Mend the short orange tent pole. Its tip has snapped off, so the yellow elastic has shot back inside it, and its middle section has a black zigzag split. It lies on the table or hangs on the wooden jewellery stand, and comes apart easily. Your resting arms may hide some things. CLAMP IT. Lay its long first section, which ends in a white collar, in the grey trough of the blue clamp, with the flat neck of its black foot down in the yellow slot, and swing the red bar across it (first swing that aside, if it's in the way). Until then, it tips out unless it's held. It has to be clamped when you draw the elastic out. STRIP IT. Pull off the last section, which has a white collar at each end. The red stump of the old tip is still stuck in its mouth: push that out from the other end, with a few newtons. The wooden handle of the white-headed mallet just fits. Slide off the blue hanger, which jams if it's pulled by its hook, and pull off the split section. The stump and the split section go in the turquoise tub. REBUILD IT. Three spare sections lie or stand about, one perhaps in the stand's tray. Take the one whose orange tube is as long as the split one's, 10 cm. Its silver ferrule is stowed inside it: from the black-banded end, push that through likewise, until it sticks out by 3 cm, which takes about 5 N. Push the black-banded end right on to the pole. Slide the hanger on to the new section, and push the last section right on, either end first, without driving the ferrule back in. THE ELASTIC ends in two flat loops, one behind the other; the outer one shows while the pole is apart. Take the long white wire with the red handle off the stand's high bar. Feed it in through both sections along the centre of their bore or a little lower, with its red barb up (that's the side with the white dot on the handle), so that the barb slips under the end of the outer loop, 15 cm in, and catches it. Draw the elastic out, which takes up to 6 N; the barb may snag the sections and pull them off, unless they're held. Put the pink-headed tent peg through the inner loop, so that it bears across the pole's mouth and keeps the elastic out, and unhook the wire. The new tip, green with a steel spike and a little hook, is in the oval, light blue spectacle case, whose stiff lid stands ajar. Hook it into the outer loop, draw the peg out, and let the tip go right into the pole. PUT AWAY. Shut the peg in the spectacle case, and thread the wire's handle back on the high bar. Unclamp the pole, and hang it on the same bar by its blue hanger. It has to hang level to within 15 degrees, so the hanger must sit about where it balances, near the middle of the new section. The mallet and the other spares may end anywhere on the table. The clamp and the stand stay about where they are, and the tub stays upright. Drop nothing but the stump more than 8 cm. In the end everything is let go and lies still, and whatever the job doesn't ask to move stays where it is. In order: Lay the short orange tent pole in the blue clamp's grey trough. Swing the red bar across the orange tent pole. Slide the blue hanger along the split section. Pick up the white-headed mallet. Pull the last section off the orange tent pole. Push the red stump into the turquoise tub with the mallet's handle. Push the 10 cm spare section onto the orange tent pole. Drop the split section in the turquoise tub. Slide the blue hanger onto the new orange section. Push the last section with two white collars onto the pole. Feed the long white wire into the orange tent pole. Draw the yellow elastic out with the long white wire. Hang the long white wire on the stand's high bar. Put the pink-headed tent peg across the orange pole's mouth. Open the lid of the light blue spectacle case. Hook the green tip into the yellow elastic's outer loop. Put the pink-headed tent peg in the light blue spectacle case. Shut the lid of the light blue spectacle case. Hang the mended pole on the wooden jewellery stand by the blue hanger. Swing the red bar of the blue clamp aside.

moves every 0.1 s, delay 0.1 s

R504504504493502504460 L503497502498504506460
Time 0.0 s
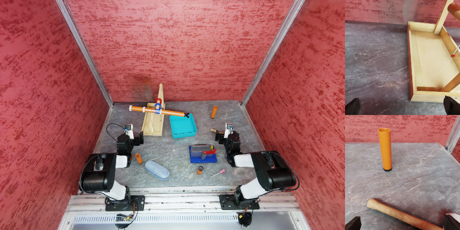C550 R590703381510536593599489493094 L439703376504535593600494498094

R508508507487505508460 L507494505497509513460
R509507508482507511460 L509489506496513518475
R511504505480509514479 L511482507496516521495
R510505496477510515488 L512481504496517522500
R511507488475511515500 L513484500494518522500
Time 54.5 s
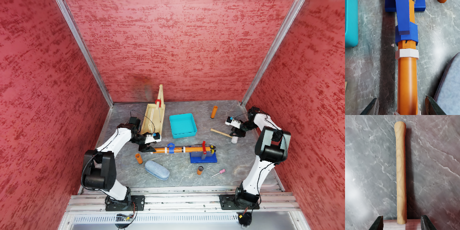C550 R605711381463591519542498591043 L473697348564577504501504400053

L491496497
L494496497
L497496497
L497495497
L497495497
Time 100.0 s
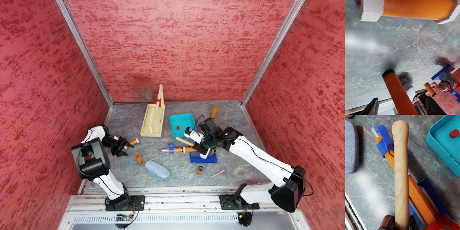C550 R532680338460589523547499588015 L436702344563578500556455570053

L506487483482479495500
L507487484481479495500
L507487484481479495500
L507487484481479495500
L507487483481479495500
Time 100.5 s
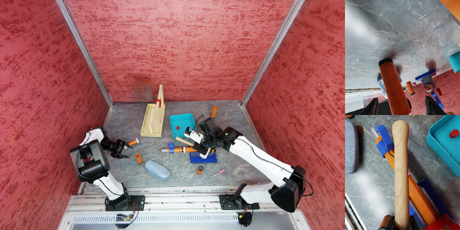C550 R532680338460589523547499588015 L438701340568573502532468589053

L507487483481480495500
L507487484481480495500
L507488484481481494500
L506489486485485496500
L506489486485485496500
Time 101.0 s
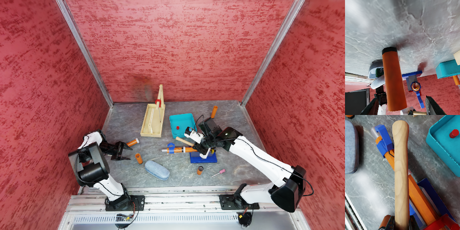C550 R532680338460589523547499588015 L439699337572569505507486599053

L506488486484485496500
L506489487487487496500
L505490489490492497500
L505491491493496499500
L504491492495499499500
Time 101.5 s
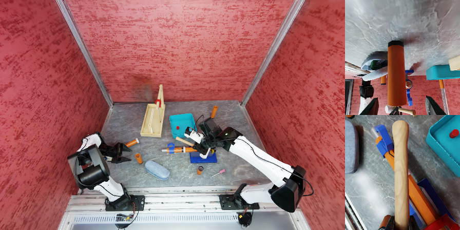C550 R532680338460589523547499588015 L440699336574567508493497600053

L503492492496500500500
L504492492
L503493493
L502495495
L500498497
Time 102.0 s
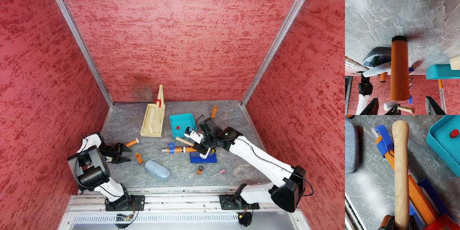C550 R532680338460589523547499588015 L441696334575566507491499600053

hold
hold
L498501501
L498501501
hold
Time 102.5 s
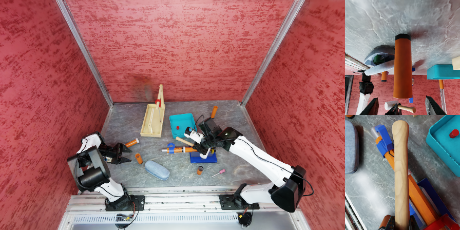C550 R532680338460589523547499588015 L441696334574567506492500600053

hold
hold
L505505507502498500507
L510510514503496501507
L515513513503497501500
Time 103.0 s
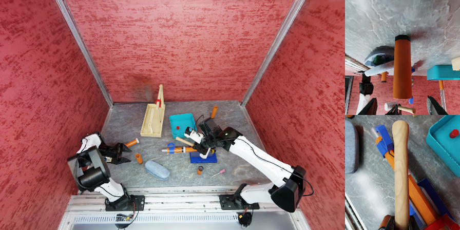C550 R532680338460589523547499588015 L441697335573568506492500600060

L519513510503497499500
L517511507503497499500
L515510506503498498500
L514509506504498498500
L512508506504498498500
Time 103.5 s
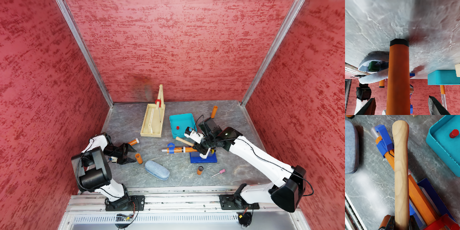C550 R532680338460589523547499588015 L447702336573568506492500600060

L510506505503498498500
L509504504503498498500
L509503501502499498500
L510503498501500497500
L511503497
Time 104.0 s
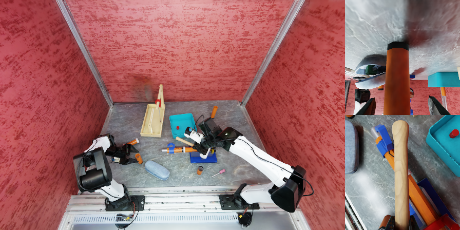C550 R532680338460589523547499588015 L450704336573568505492500600060

L509502498
L507501499
L505499501502500498500
L505499501502500498500
L505499501502500498500
L504499501502499498460
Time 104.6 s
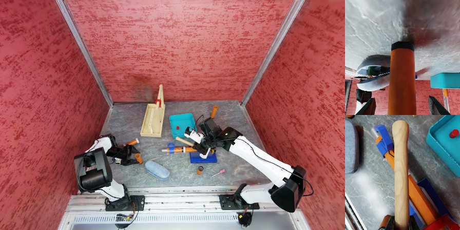C550 R532680338460589523547499588015 L451705335573568504493501600060

L503500501502499498460
L502500501501499498460
L501500501501500499473
L501500501500500499473
L501500500500500499473
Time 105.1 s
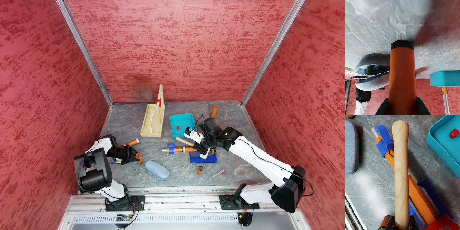C550 R532680338460589523547499588015 L452705336574567506492499600028

hold
hold
hold
hold
R499500502503500505490 L500486500
R499500503506500510490 L500472500500501500490
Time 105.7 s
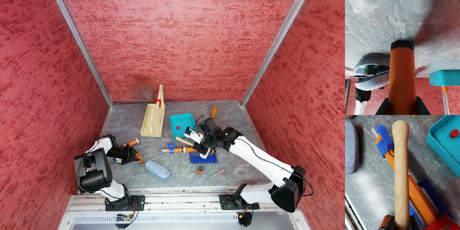C550 R532680338460588523547498588015 L452704335574567506492499600028

R498499502505500509490 L501470503506505501490
R496494504504500507490 L502473505512508502490
R493492506503500505490 L504484505516512502490
R495495505502500503490 L504492506518514502490
R497497503 L503494510522516502490
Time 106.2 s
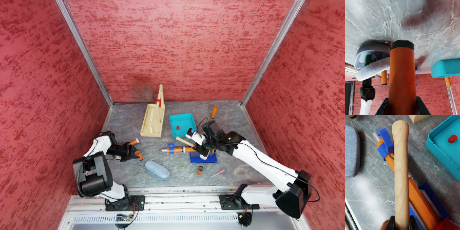C550 R532680338454585527547498588015 L453698336574567507501488599028

R498497502 L503495514525517503490
R499498502 L502495516527517504490
R499499501 L502495518528517504490
L502495518528517504490
L502495518529517504490
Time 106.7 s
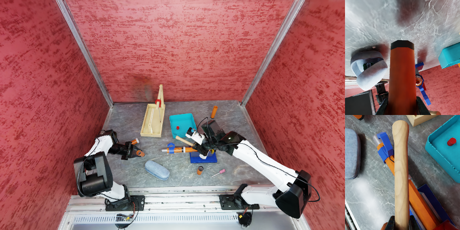C550 R532680339453584527547498588015 L455698339574567509520465591028

L503494518529518504490
L503494518529518504490
L503494518529518504490
L503494519529517504490
L503493519530517505490
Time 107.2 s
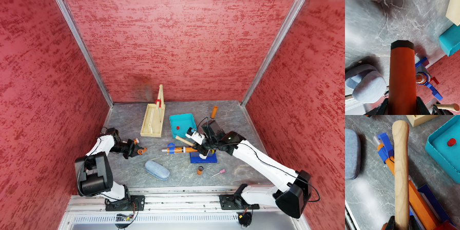C550 R532680339453584527547498588015 L456698342574566513539443572028

L504493519530517505490
L504493519530517505490
L504492518530517504490
L504492518530517504490
L505492518530518504490
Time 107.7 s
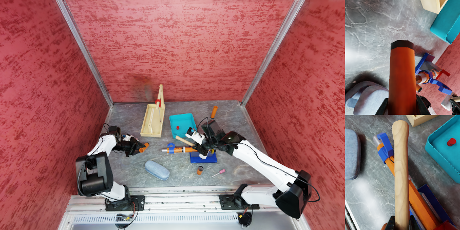C550 R532680339453584527547498588015 L458698346574565517553428545028

L506491517531518505490
L506491517531518505490
L506491518531517505490
L506490517531517504490
L506490517531517504490
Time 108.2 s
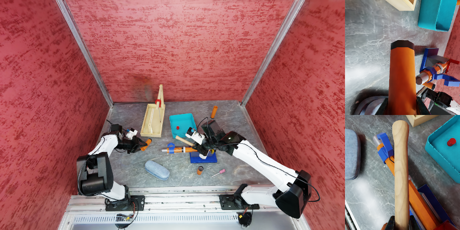C550 R532680339453584527547498588015 L460697349574564521563423512028

L506490516531517505490
L507490516531517505490
L507489516531517505490
L507489516532517504490
L507488515532517504490
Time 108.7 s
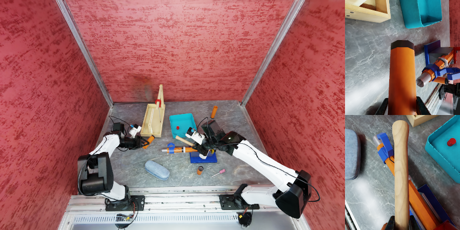C550 R532680339453584527547498588015 L463696352575561524566428478028

L508488515532517504490
L508487515532517505490
L509487515532517505490
L508487515532517505490
L509486515533516504490
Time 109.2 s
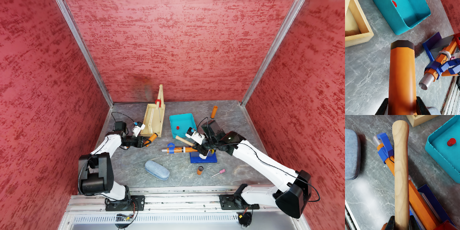C550 R532680339453584527547498588015 L466695355577558526562442447028

L508485515533516504490
L509485514533516504490
L509484514533516504490
L510484513534516504490
L510483513534516504490
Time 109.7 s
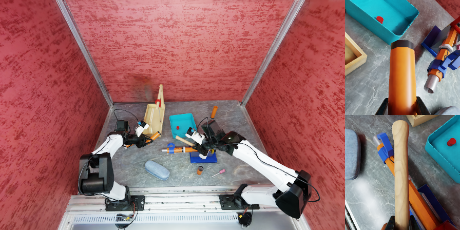C550 R532680339453584527547498588015 L469694358579554529553464423028

L510483512534516504490
L510482512534516504490
L510481512534516504490
L510481512534515504490
L510481511534515504490
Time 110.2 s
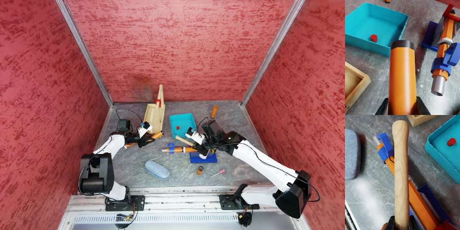C550 R532680339453584527547498588015 L472692360581550530538492408028

L510480511535515504490
L510480510535515504490
L511480510535515504490
L511480509535514503490
L511479508535514503490
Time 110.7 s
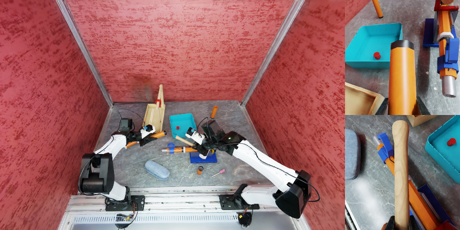C550 R532680339453584527547498588015 L476689362584545530522523405028

L511479508535514503490
L511477508535514503490
L511477508535514503490
L511477507535513503490
L511477507535513503490
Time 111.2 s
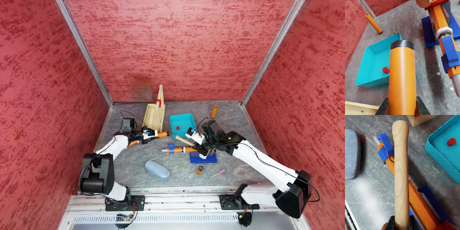C550 R532680339453584527547498588015 L479686364586540530506551414028

L511477506536513503490
L511477505535513503490
L511477505535513502490
L510478504534512502490
L509478504532511502490
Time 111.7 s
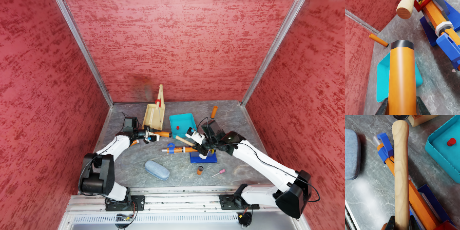C550 R532680339453584527547498588015 L483683365589535529491576435028

L508480504528509501490
L508480503527509501490
L508480503527508501490
L507480503526508501490
L505482503521506500490
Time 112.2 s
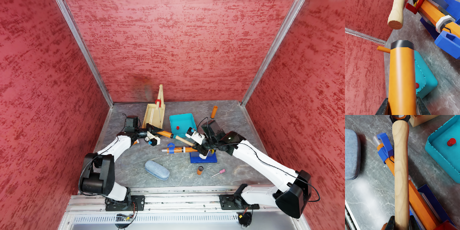C550 R532680339453584527547498588015 L486680365591531527483588456028

L503484503516504499490
L502485503512502499490
L501486503510501499490
L501487503509501499490
L501488503509501499490
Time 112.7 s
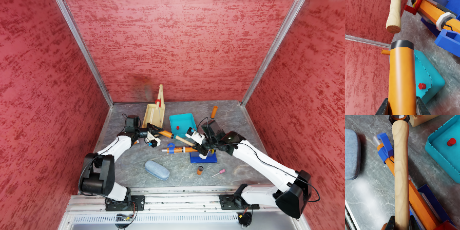C550 R532680339453584527547498588015 L487679365592529527482591463028

L501489503507501499490
L501493502505500499490
L500496501
hold
hold
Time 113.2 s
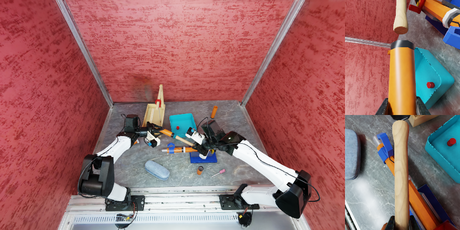C550 R532680339453584527547498588015 L487676366592526529482594471028

hold
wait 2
R500500504500498500490
R500500507500497500490
R500500506500497500490
R497500503500496500490
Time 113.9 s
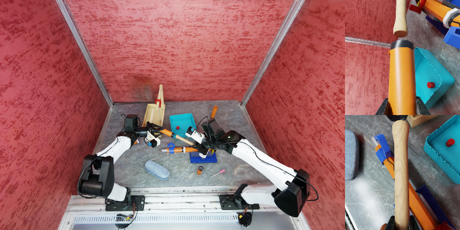C550 R532680341453584527547498588015 L487676366592526529482594470028

R494500499500496501490
R492499500500497501490
R492500500
R491499502
R489499501
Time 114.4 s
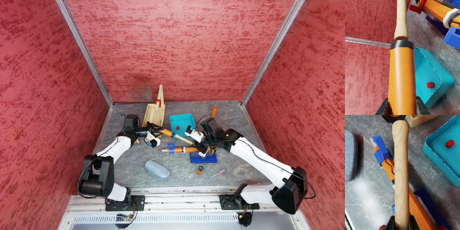C550 R531680342453585526546498589015 L487676366592526529483594470028

R491498500
R493498500
R496497500
R496497501
R496498501
R497498500
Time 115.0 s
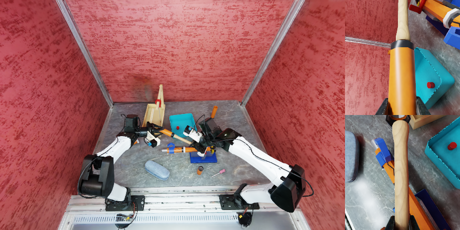C550 R529680342453584526545498589015 L487676366592526529483594470028

R497499500
R498499500
hold
hold
hold
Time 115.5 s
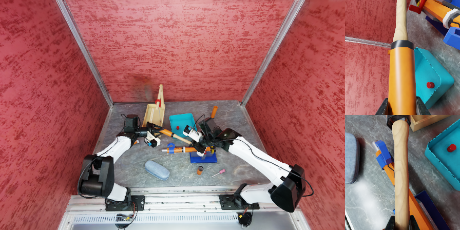C550 R528680342452584526545498589015 L487676366592526528482594470028

R499501499
R499502498
R499502498
R500502498
R501502499
R501502499
R501502499
R501502499
R501502499
R501502499
R501502499
R501502499
R501502499
R501502499
R501502499
hold
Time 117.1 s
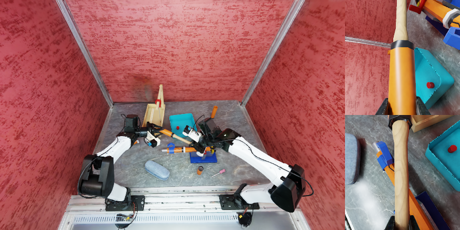C550 R528680342452584526545498589015 L487676366592527528482594469028

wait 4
R500499500
R499499501
R498499502
R497499502
R496499502
R495499503
R495499504
R495498505
R494496505
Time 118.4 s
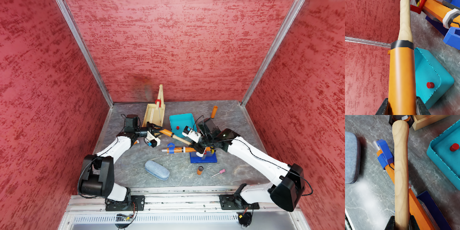C550 R528681342453584525545499589015 L487676366592527528482594469028

R493495506
R491494507
R490493508
R490492508
R490491507 L501499499
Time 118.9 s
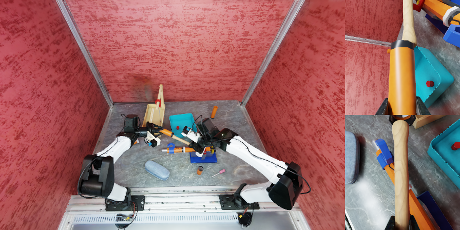C550 R527682342453585524545499589015 L486676366591527530482593469028

R491491506 L502499498
R492491506503499501490 L503499497
R492491506503499502490 L503499497
R492491506503499502490 L502499497
R500500500500500500490 L502499497
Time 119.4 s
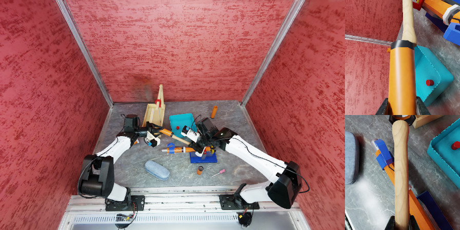C550 R527682342454586524546499589015 L486676366591527530482593469028

L503499497
L503499497
L503499497
R503499499 L502499497
R505497499501500501490 L502499497
R506497499 L502499498
R508495497502500502490 L502499498
R510493497503499503490 L502499498
R509494497503499503490
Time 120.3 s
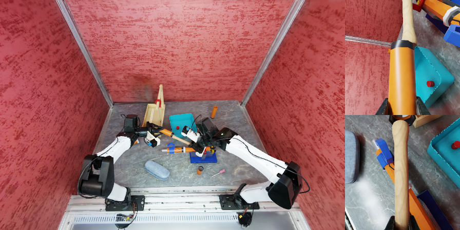C550 R528682341454586524545499589015 L487676365592526528483594470028

R506495499503499502490 L499501502
R504496501 L497502503
R504498501 L497502504
R504498501 L497502504
R504497501 L497502504
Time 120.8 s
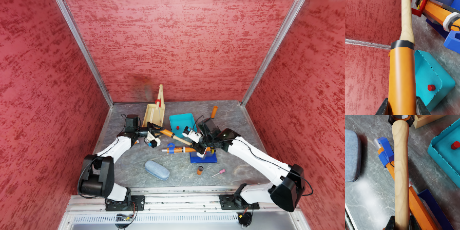C550 R528681341453585525544499590015 L488675365593526527483594470028

R503498501 L497502504
R503499500 L497502504
R504503498 L497502504
R503503498 L497501504
R503503498 L498501503
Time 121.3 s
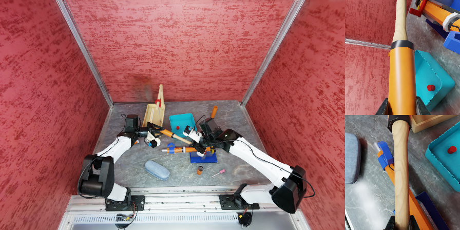C550 R528680342451583527544497590015 L488676365593526527483594470028

R502503498 L498501503
R502503498 L499501502
R502503498
R502503498
R502503498
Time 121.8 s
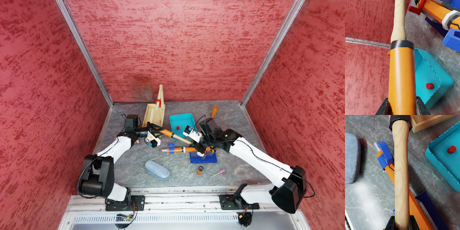C550 R528680342451583527544497590015 L488676365592527528482593469028

R502503498
R502502498
R501501499
hold
hold
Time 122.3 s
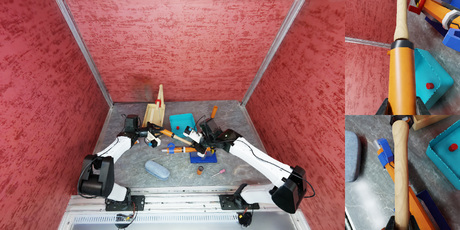C550 R529680341452584526544498590015 L488676365592527528482593469028

hold
R500500502
R499500503
R499500503
R499500503
R499500503
R499500503
R499500503
R499500503
R499500502
R499499502
R499498502
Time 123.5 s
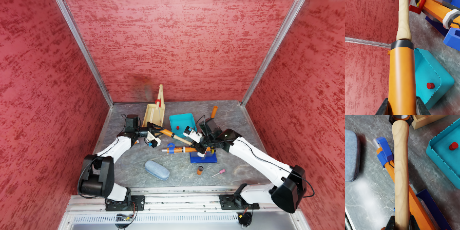C550 R529681341452584525544498590015 L488676365592527528482594470028

R499498502
R499498501
R499497501
R499498501
R499498501
R499498501
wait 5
R499501499
R498501498
R497501499
R497501500
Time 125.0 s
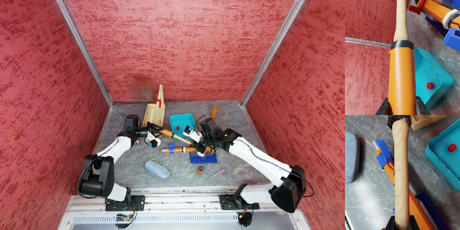C550 R529680342452584526545497589015 L488676365592527528482594470028

R497501500
R496501500
R496501500
R495501500
R495501500
